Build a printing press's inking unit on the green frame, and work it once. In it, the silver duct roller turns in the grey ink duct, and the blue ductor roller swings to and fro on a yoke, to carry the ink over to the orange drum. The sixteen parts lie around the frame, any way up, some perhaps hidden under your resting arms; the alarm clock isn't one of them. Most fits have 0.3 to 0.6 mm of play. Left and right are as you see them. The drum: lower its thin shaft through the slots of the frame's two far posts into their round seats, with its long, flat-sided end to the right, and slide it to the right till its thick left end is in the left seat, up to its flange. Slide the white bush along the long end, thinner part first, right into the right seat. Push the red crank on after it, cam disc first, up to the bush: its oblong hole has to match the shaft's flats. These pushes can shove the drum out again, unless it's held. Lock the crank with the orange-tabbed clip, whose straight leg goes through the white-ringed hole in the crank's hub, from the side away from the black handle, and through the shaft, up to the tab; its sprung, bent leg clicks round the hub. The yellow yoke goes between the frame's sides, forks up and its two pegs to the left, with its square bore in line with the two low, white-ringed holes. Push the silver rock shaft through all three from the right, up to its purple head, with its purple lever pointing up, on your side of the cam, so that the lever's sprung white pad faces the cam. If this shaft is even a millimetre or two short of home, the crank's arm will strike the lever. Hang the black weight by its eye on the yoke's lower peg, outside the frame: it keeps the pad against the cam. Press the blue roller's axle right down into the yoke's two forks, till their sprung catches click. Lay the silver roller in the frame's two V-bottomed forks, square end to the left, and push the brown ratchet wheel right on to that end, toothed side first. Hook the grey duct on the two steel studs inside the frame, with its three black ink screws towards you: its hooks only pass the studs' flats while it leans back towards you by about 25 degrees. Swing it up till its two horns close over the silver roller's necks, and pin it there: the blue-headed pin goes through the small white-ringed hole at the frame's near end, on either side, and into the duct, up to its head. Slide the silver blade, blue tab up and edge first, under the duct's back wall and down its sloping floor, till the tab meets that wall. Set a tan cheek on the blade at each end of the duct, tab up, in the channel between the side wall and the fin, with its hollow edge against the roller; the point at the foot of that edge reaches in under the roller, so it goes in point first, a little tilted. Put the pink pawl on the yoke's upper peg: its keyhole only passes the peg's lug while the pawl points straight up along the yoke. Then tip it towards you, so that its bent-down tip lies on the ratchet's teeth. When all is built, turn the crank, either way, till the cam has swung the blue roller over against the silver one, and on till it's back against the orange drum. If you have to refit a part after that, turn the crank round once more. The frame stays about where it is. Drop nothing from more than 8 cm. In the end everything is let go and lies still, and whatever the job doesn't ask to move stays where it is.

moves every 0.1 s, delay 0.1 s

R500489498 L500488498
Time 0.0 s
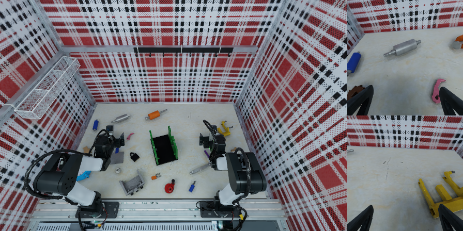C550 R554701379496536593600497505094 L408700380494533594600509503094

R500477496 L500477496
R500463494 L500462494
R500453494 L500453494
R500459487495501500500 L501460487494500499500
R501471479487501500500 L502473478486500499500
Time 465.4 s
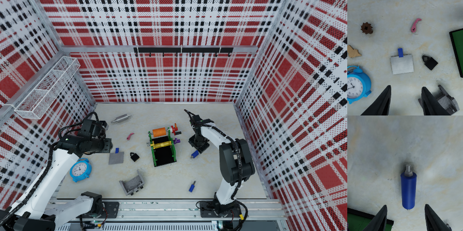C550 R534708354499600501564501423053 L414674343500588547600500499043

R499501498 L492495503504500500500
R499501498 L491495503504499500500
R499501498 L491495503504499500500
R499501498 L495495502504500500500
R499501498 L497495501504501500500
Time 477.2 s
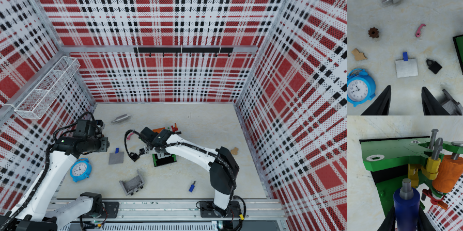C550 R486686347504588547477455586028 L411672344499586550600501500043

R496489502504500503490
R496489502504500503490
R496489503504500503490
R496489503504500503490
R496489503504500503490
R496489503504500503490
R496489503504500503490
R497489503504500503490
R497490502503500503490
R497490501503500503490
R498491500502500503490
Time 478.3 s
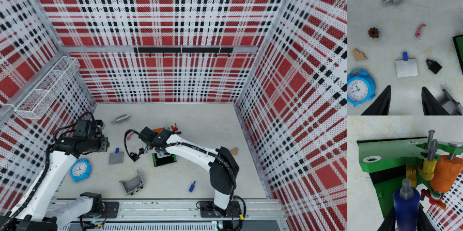C550 R486685348504587548477454586028 L411672344499586550600501500043

R498491500502500502490
R498491500502500502490
R499491500502500502490
R499491500
R499491500502500502490
R499491500502500502490
R499491500
R498492500
R498493500
R498496500
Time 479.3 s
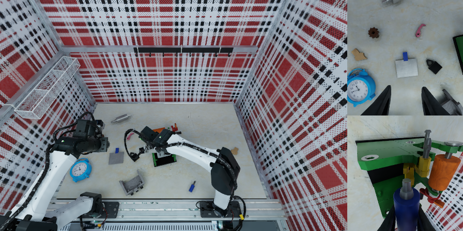C550 R486684348503587550478452585028 L411672344499586550600501500043

R498497500
R498498499
R498498499
R498498501
R497499504502500502490
R497500505502500502490
R497501507502501503490
R498502505
R500503504
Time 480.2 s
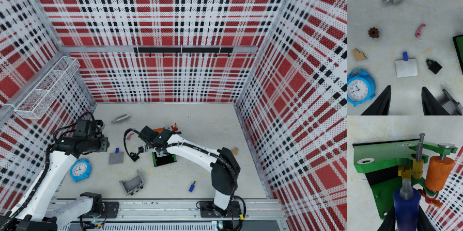C550 R484683349501586552479450584028 L411672344499586550600501500043

R501503502
R501504501
R502504501
R502504501
R502504501
R502504501
R502504501
R502504501
R502504501
R502504500
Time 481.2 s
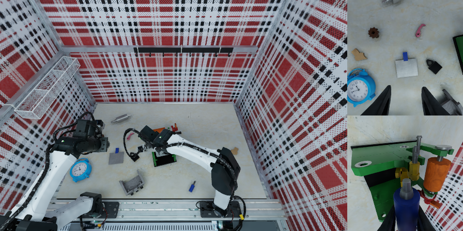C550 R484683349500585552479449584028 L411672344499586550600501500043

R502503500
R502502500
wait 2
R502502501
R504503502500501499490
R504503502
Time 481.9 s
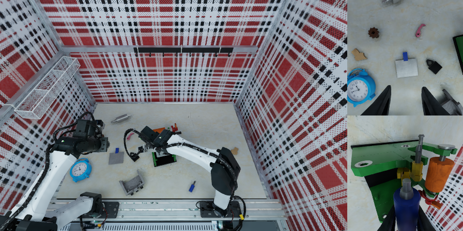C550 R485684349501586552480450584028 L411672344499586550600501500043

R502501501
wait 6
R500502502
R499505503
R499506503
R499508504
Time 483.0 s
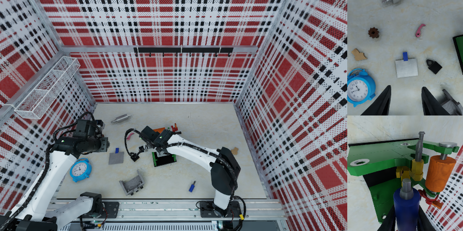C550 R485685350501585552480449584028 L411672344499586550600501500043

R499510505
R498511505
R497513505
R495513504
R493513503
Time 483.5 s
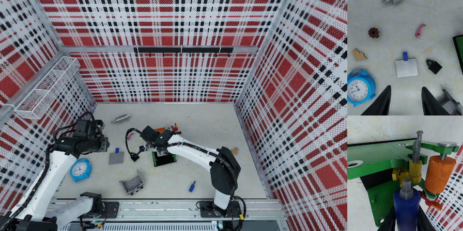C550 R485685351500585553481448583028 L411672344499586550600501500043

R491513501
R490513500
R490511501498497501490
R492509503498496504490
R493509503498495507490
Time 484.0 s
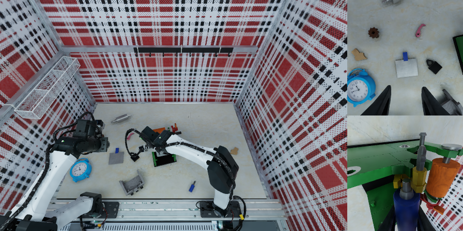C550 R484688352500585553480448583028 L411672344499586550600501500043

R494510502496494509490
R494505501497494508490
R493501499497495506490
R493500498498496504490
R493500498498498503490
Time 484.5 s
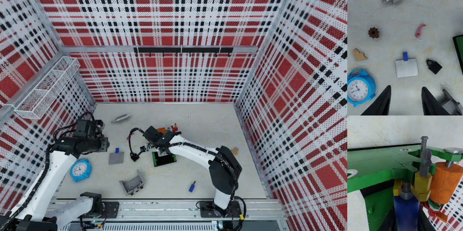C550 R484690353495586551480449583028 L411672344499586550600501500043

R494500499498498503490
R494500498498498503490
R494500498498498503490
R494500498498498503490
R494500499498498503490
R494500498498498503490
R494500498499498503490
R494500499499498503490
R494500498499498503490
R494500498499498503490
R494500498499498503490
R494500498499498503490
R494500498498498503490
R494500498498498503490
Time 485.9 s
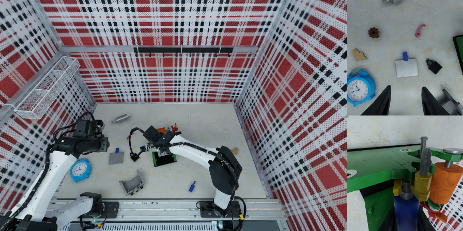C550 R484690353494586551480449583028 L411672344499586550600501500043

R495500499
R495500499
R495499498
R495499498
R495499498
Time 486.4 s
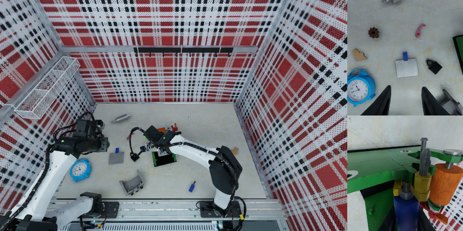C550 R484691353493586550480449584028 L411672344499586550600501500043

R496499499
R496499498
R499505500
R503510502498499501490
R505514502497499500490
R507515501496500498490
R508519500496501496490
R510522500496502494490
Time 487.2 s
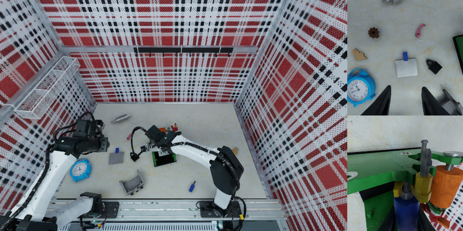C550 R483691353489586549480449584028 L411672344499586550600501500043

R515524500495503492490
R519525499495503490490
R517527496494502491490
R515528493492501491490
R510527493492501493490
R506525494493500494490
R504521498495500496490
R501518502497501498490
R503516505498502497490
R505515507499503497490
R508517507499503496490
R511518506498504494490
R514519505498504493490
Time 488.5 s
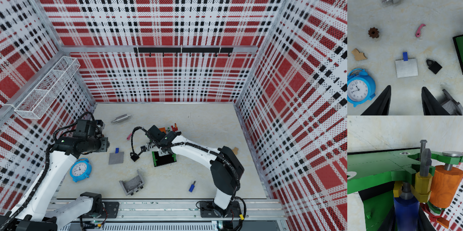C550 R483691353489586550480449583028 L411672344499586550600501500043

R514519505497504493490
R512521502496503494490
R510522499495502494490
R509523498495502494490
R510523499495502494490
R510523499495502494490
R510523499495502494490
R510523499495502494490
R510523499495502494490
R510523499495502494490
R510523499495502494490
R510523499495502494490
R505511500498501497490
R500500501500500500490
R501500501500500500524
R501501501500500500524
R501501501500500500521
R503502500
R504502500
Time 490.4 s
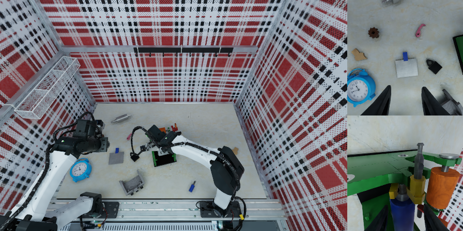C550 R482691354487585551480448583050 L411672344499586550600501500043

R505503499
R505503499
R505503499
R505503499
R505503499
R505503499
R505503499
R504502499
R504501500
R504501500
R504501499
R503501499
R503501499
R503501499
R503501499
R503501499
R503501499
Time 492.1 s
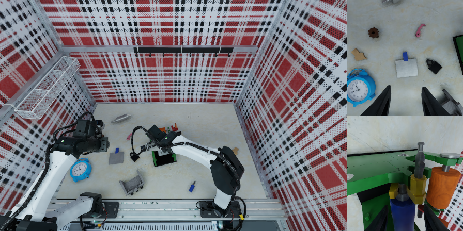C550 R483691354487585550480448583050 L411672344499586550600501500043

R502501499
hold
hold
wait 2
R501490494 L506506502495495497500
R503480489 L512513503489490494500
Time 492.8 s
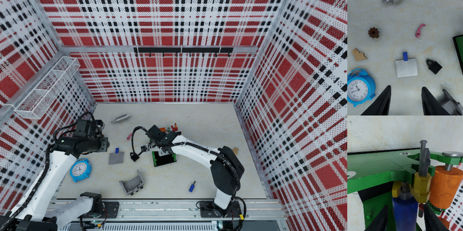C550 R484691353488586550479449584050 L411673344499586550600501500043

R504471484 L517518505484486492500
R503465483 L519518505483483491500
R501468484 L519516504483481491500
R501475486 L519516503483480491500
R511484490500508502500 L520517502482480491500
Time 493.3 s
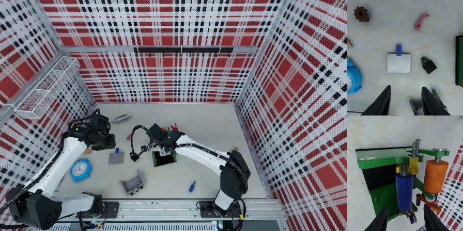C550 R486681348487586550480449583050 L417681348500595531598494519043

R519488492499514505500 L520518501481480491500
R527490494499519508500 L520518500481481491524
R533494496498523510500 L521518500480481491524
R536499499498525511500 L522518499480481491513
R536501501497526511500 L523518499479481491500
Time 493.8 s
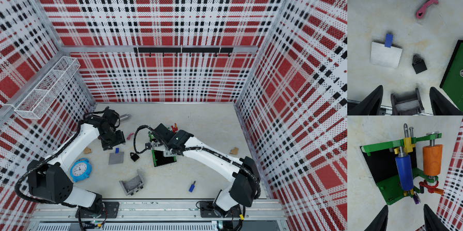C550 R495676345488585551501449586050 L424689352505599511590491542066

R534501500497526512500 L523518497479481491500
R532500500498526513500 L523518496478482491500
R531501499498525513500 L523518496478482491500
R531501499497525513500 L523517496478482491500
R530501500497525514500 L522522493479483492500
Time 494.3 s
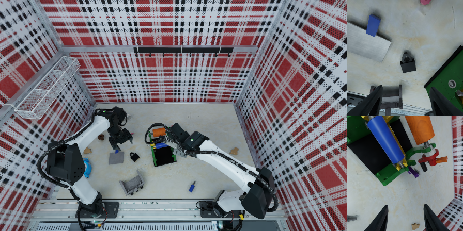C550 R510675345493585553535452581050 L432697354516598491578493562066

R530501499496525514500 L522526490481485493500
R530502498496524514500 L518529487485489495500
R529502498496524514500 L516531487490493497500
R529502498496524514500 L511523486492496499500
R528502498496524514500 L508514490494498500500
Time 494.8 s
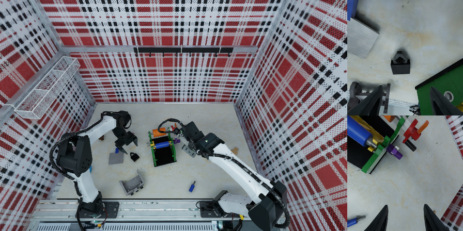C550 R524674345496585553566462565050 L438706353524595481570497572066

R528502498496524514500 L504507493495498500500
R529503498496523514500 L502506492495499500500
R529503498496523514500 L501506490494499500500
R528503498496523514500 L501506489493500501500
R527502498497522514500 L501506488493500501500
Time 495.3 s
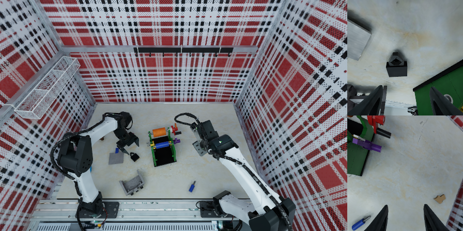C550 R538673345500585552588475541050 L439707354525595483569494572066

R526502498497522514500 L500505488493500501500
R516503498497515510500 L500506488493500501500
R513503499497513510500 L500506488493500501500
R511504500497512509500 L500506488493500501500
R514503500497513509500 L500505488493500501500
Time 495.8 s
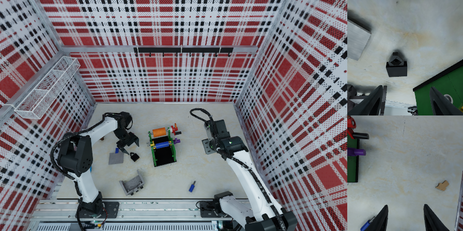C550 R548673344501586551597487520050 L439707354525595483569494572066

R510502500498510507500 L500505488493500501500
R507501500499508507500 L500505488493500501500
R505501501499507506500 L500504489494499501500
R506500502499507506500 L500504489494500501500
R505501502499506505500 L500504489494500501500
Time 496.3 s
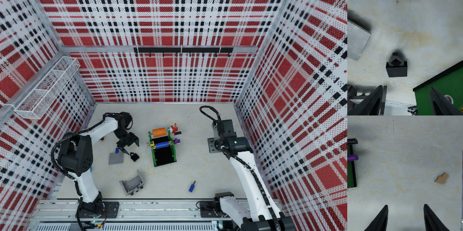C550 R553673343502587550600494508050 L439707354525595482569495572066

R506500502499506505500 L500504489494500501500
R505500503499506505500 L500504489494500501500
R503499503500504504500 L500504489494500501500
R500499504500503504500 L500504490494500501500
R498499504500501503500 L500502492496500501500
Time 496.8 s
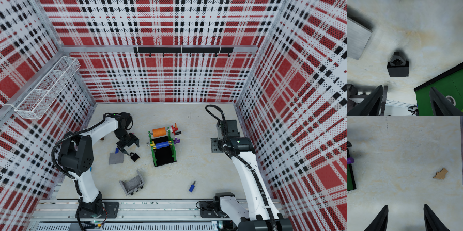C550 R555673343502588548600497501050 L439708352525595479569497572066

R498499504 L500501495
R498499504 L500499497
R498499504 L500499498
R498499504 L499499498
R498499504 L499499498
R498498504 L500499498
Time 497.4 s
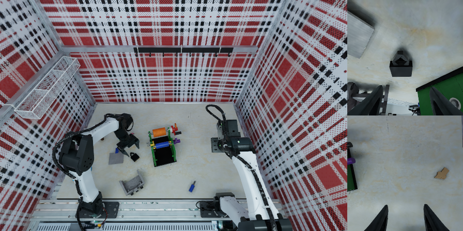C550 R555673342501588548600499501050 L439709351525594478569499572066

R499498504
R499498504
R499497503
R499497503
R500497503
R500497503
R499497503
R499497503
R500497503
R500497503
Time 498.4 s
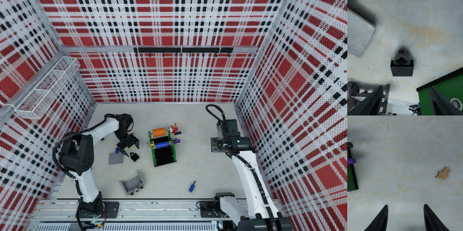C550 R555673343500588548600499500050 L439709351524594477569500572066

R500497503
R500497503
R500497503
R500498503
R500499503
R500499502
R500499502
R500498502
R500499502
R500499502 L501507496
L503514493
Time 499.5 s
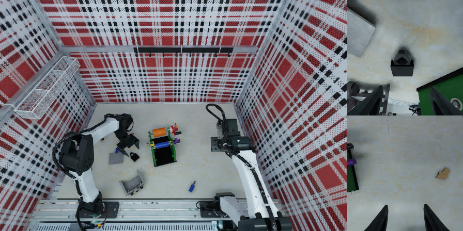C550 R555673343500588548600499500050 L439709350524594477569500572066

L503514494
L505513500
L506511505504499499500
L506511504504499499500
L505510504503500499500
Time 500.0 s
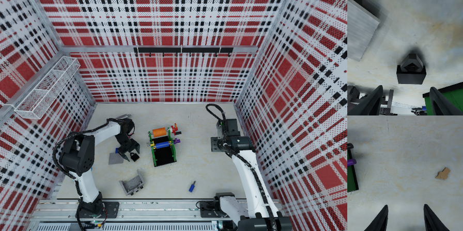C550 R555673343500588548600499500050 L440715346523594474569503572066

L505510505503500499500
L504509506503500499500
L504510504
L504511503
L504510504
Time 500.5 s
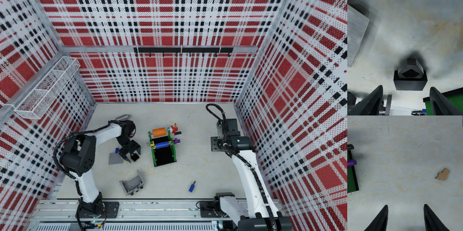C550 R555673344500588548600499500050 L441718345523594475569502572066

L503507505
L503506505
L502505504
L501505503
L501505503
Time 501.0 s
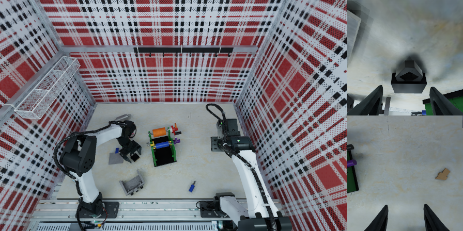C550 R555673344500588548600499500050 L441718345524594477569501572066

L501505503
L501505503
L501505503
L501505503
L501504501
L500504500
L500503500
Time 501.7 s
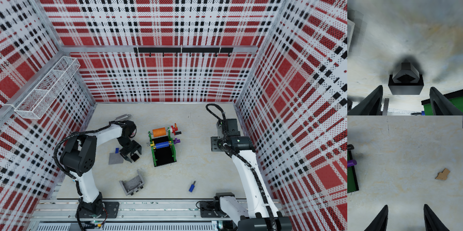C550 R555673344500588548600499500050 L441718346524595478569499572066

L500503500
L500503500
L500503500
L500503499
L500502500
hold
L500501500500499499460
L500501500500499499460
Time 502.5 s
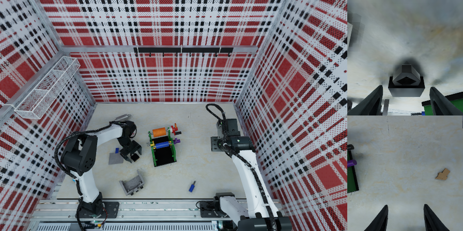C550 R555673344500587548600499500050 L441719346524594477569500572049

L500501500500500500460
L500500500500500500461
L500500500500500500462
L500500500500500500462
hold
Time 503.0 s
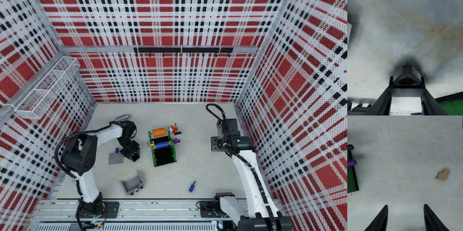C550 R555673344500587548600499500050 L441719346524594477569500572040

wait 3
L500488500
L500475500
L500470501504505499490
L501467503509509497490
L501472505514515496490
L501476506518520496490
L501483506519523496490
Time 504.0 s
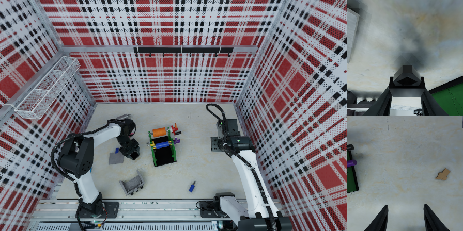C550 R555673344500587548600499500050 L442713347525595481575493565040

L500488506520524496490
L501489509522524496490
L501488512523524495490
L503487514524524495490
L503487516525525495490
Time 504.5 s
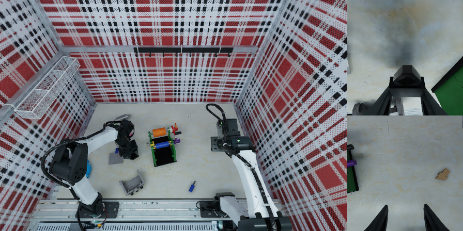C550 R555673344500587548600499500050 L442712346526596491589479541040

L503487517525525495490
L504486517526525495490
L504485518526525494490
L505485518526525494490
L506484519527525493490
